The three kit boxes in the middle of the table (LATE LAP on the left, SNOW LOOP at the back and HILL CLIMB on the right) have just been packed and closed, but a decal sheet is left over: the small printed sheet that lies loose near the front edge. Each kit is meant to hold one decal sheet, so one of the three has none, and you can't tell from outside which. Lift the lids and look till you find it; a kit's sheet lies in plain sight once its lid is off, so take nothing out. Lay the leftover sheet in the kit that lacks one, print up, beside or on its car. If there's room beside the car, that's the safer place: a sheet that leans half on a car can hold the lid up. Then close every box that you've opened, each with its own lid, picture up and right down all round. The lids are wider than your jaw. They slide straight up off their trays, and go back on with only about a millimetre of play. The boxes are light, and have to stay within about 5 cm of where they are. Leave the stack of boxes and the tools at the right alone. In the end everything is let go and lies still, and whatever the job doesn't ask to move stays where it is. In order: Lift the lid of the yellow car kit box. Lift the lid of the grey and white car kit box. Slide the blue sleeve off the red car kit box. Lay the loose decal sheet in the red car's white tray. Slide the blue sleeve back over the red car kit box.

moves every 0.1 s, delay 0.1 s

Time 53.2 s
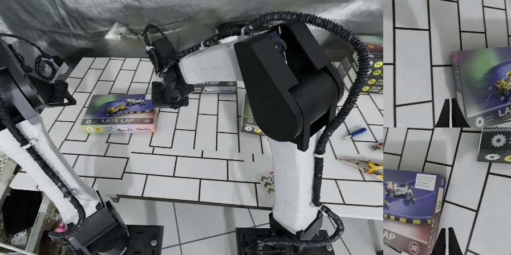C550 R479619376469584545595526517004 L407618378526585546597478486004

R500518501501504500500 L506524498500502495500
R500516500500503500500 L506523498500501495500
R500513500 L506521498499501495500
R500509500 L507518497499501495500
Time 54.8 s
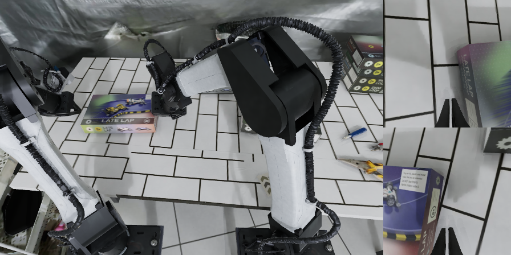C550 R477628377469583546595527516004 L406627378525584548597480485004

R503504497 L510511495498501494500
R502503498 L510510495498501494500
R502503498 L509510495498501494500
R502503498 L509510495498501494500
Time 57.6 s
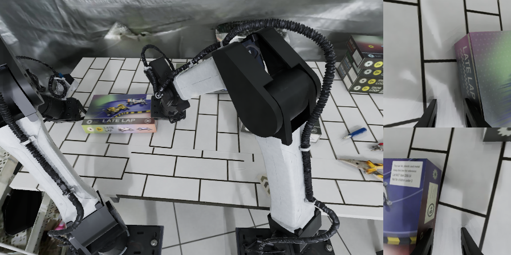C550 R478631376472584546596525513034 L409632377529584546596475484034

R466479501503493511500 L534492495497504490500
R465478501504492512500 L536492495496504489500
R462476501504491513500 L539492494496504488500
R458474501504491514500 L542492493496505486500
R457466502506491515500 L540486495497505488500
R456458504507490517500 L539479497499505489500
R456458504507491517500 L539480497499505489500
R456458504507491516500 L539480497499505489500
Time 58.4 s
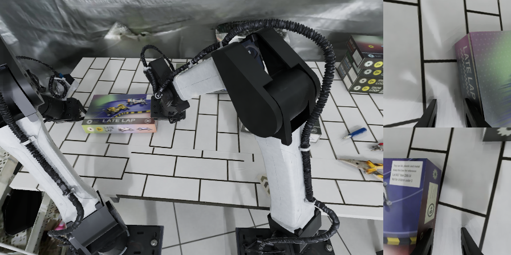C550 R478631375473584546596524513034 L409632377529584547596476485034

R456458504507490516500 L539481497498505489500
R456458504507490516500 L539482497498505488500
R456458504507490517500 L539482496498505488500
R456458504507490516500 L539483496498505489500
R456458504507490516500 L539483496498505488500
R456458504507490516500 L539483497498505488500
R462451504507490517500 L534480495497505488500
R469445503508490517500 L529477493496505487500
R469441502508490517500 L529473493496505487500
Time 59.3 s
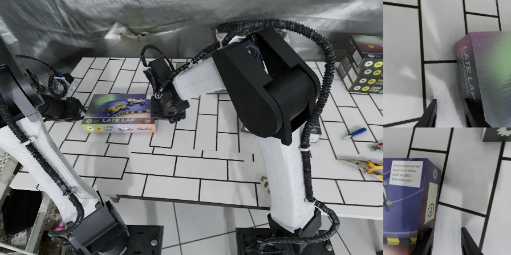C550 R477631376473584546596524513034 L409631377529583547596476484034

R469439502507490517500 L530472493496505487500
R467438501506491515500 L534470492497504487500
R465438500505491514500 L537466492497504487500
R461430501505491514500 L536458492498503488500
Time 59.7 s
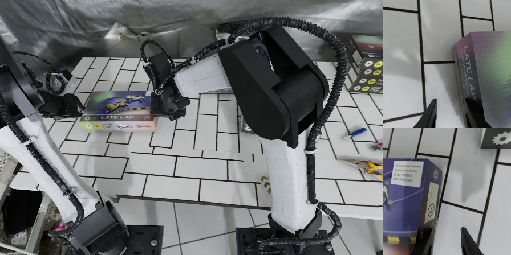C550 R478627375472584547596525513034 L409628377530584545595474484034

R461433502507491515500 L535459492498503488500
R461438501508491516500 L535464493498503488500
R460436499507490516500 L536464490497502487500
R460440498507490516500 L536470489496502486500
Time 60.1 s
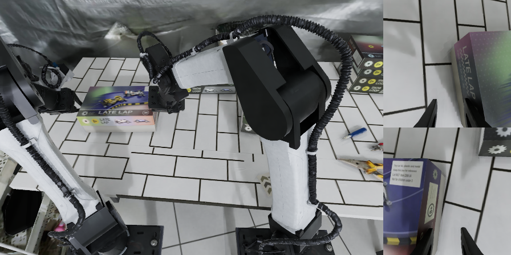C550 R477622376473585546596524513034 L409623377529584546596475484034

R460430501507489517500 L539458493497504487500
R461435500507489517500 L539461493497504487500
R461438500507489517500 L539465493497504487500
R463434499506487518500 L544460494497505487500
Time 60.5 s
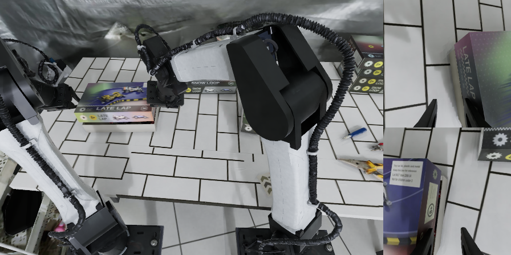C550 R477618376474585545596523512034 L409619378529583547596475485034

R463438498506487518500 L544465493496505487500
R463438505504488516500 L541463499493505487500
R464442509501488514500 L540464502490504487500
R464447508501488514500 L539470500490504487500
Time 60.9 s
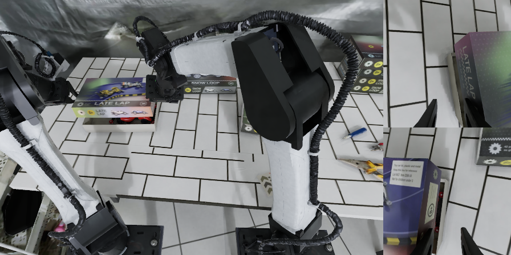C550 R477612378474585545596523513034 L409613379529584547596476484034

R465457506501487514500 L541478499489504486500
R468468501498487512500 L544486496487504485500
R467469501499487512500 L543487496487504485500
R466466502501488514500 L541485496490504486500
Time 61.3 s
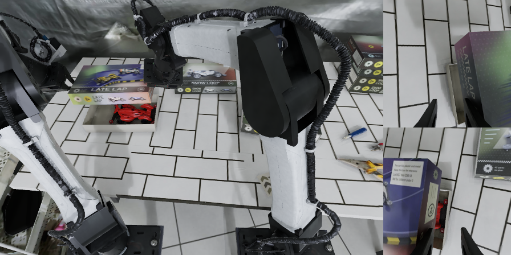C550 R477604382474585545596523513034 L409605384529584546596476484034

R465470497501487514500 L541489492491504486500
R464474495501487514500 L540493490491503487500
R464476495501487514500 L539495490491504487500
R463476496502487514500 L539495491492504487500
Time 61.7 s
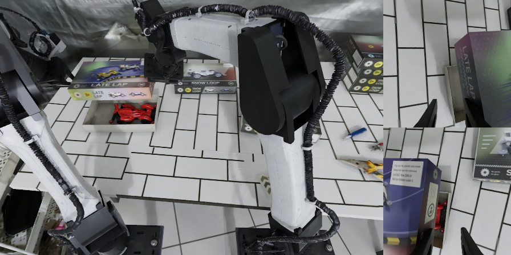C550 R477602383474586544597523512034 L409603384529584545596475485034

R463476496502488514500 L539495491492504487500
R463476497503488515500 L539494492492504488500
R463476497503488515500 L538494492493504488500
R463476497503488515500 L538494492493504488500
R467466486506489516500 L533488481497505489500
R470457474510491518500 L528481469502506490500
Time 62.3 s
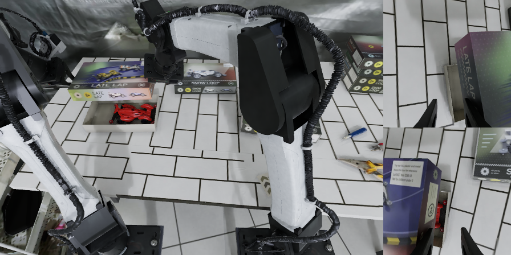C550 R477602383474586544597523513034 L409604384529585545596475486034

R470457475510491518500 L528481469502506490500
R468452469511491519500 L526477463503505491500
R467453469511493519500 L525476461504504493500
R472463460509494517500 L528483453503504492500
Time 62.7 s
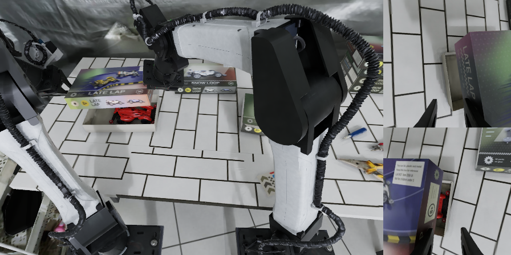C550 R477601374471585544596525515034 L409605375532584543595472486034

R471464472509494516500 L527483465503504493500
R469463477509495517500 L529484469503505492500
R469463479509495517500 L532484470502505491500
R469465472508495517500 L536487461501504490500
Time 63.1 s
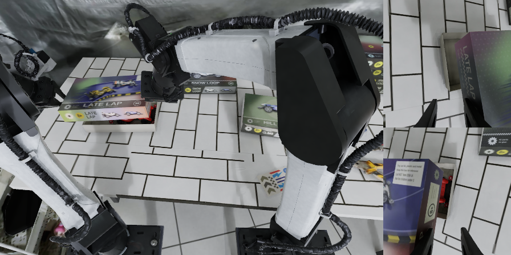C550 R477602364471584545596525516034 L409605364531584544595472486034

R467463469509495518500 L537486457500504489500
R465462466509496520500 L538486454501504489500
R463462463509496521500 L539488452501505489500
R462463461508496522500 L541490449500504488500
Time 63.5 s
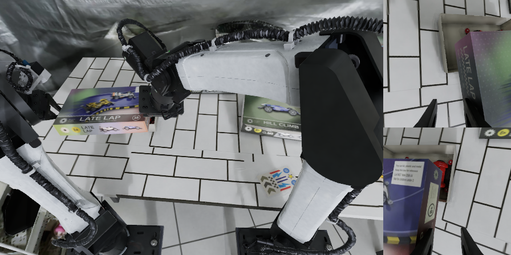C550 R478604353473585546596523515034 L409606353529584545596473487034

R461470463508496523500 L539498452501505488500
R461476465507496523500 L538505455501505488500
R461479469507497524500 L537510461502505488500
R459486480506497523500 L536516472501505487500
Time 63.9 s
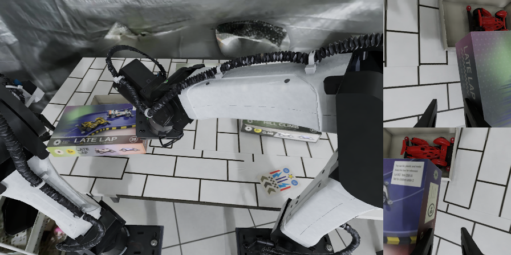C550 R477608339473584547596522516034 L409610339528585546596475488034

R458492490506497523500 L537519481500505485500
R457496497505496522500 L537522487500505484500
R455498500505496521500 L538524488499504482500
R454494502504496521500 L537521489498503481500
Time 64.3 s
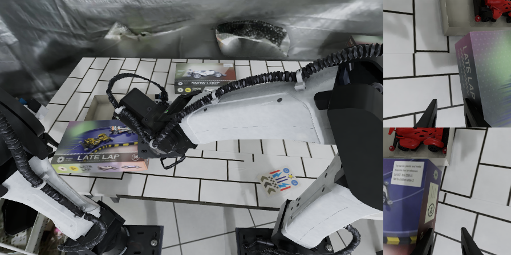C550 R478617333474584547597521515034 L410619334528584546596476486034

R454491504505496522500 L538517491498503482500
R454487505505496522500 L539513492498503482500
R455485506505496522500 L540511492497503482500
R455483506505496522500 L540510491497502481500
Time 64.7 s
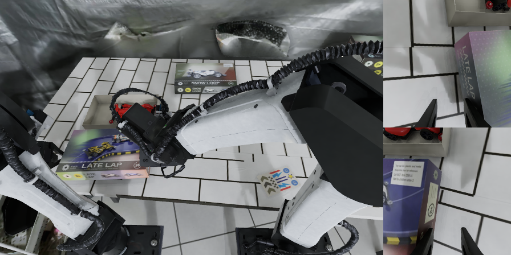C550 R477625333474585547597521514034 L409627333528584546596476485034

R456480506505496522500 L542507491497502481500
R456477506505495522500 L542504491497502481500
R455475506505495522500 L542503491497502481500
R455476506505495521500 L542503490496502481500
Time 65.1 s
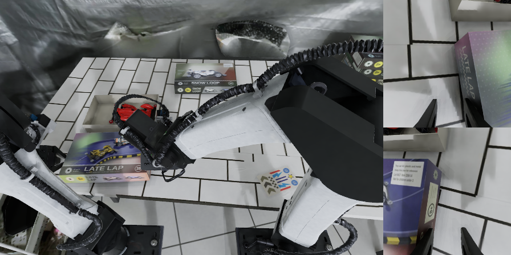C550 R477628333474584547597522514034 L409630333528584547596477485034

R456477506505495521500 L543505490496502480500
R456477505505495521500 L543505489496502480500
R456474505505495521500 L544502489496502480500
R456471505505495521500 L544502488495502480500
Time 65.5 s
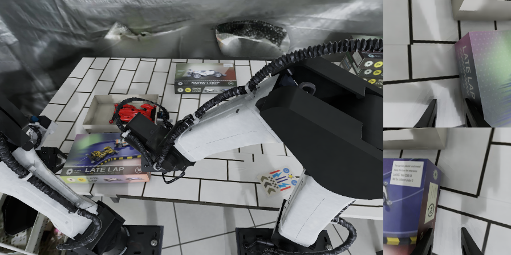C550 R477631333474584547596522514034 L409632334527583548596477485034

R457470505505495521500 L544502488494503480500
R457470505505495520500 L545502488494503480500
R457470504504495520500 L545502487494503480500
R457469504504495520500 L545502487494502480500
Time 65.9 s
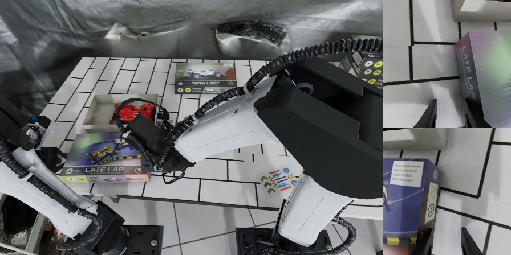C550 R477631333473584548596523514034 L409632334527583549596478485034

R457469504504495520500 L545502487494502480500
R457470504504495520500 L545502487494502480500
R482470502502498510473 L518502493497501490473
R507470500500500500473 L492502500500500500473
R513466500500500498487 L487495500500500502486
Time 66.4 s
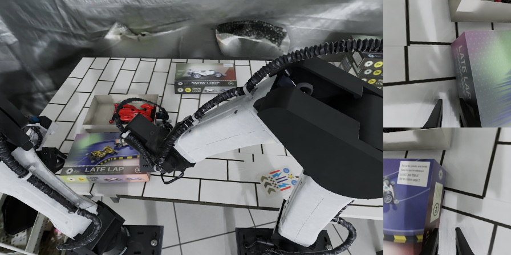C550 R475630333471583547596525515012 L410632334530582549596475484012

R515464501 L484487501500500503500
R510459503 L487474501499500503500
R510457506 L491463500
R515445509 L506447496
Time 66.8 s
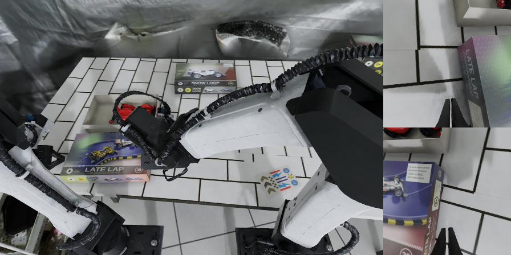C550 R478624332473584547596523515004 L406630335528582550596477484003

R520436510 L517433493
R531434508500502499500 L539436491496506503540
R540439505498505498500 L558448489494510504540
R553453501497506496500 L575470486491514504540
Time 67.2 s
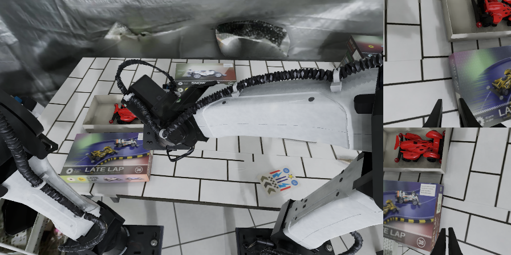C550 R483607336473582550596525511004 L409614336525582551597483480031

R561464499496507494500 L582488481489514503540
R566473497496507494500 L581499477488512504540
R565475497496507495500 L576501478488511505523
R564477497497507496500 L571499479489510507508
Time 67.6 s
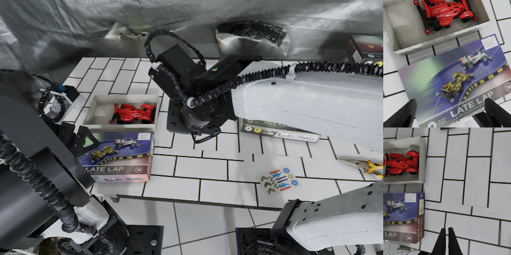C550 R500598339483584551598521499004 L435609334529586542591488461089

R563479495496506496500 L567499480490508508500
R562481494496505496500 L565501480490507509500
R562482493496505496500 L562502480490505510500
R560481493497504496500 L558502483490503511500
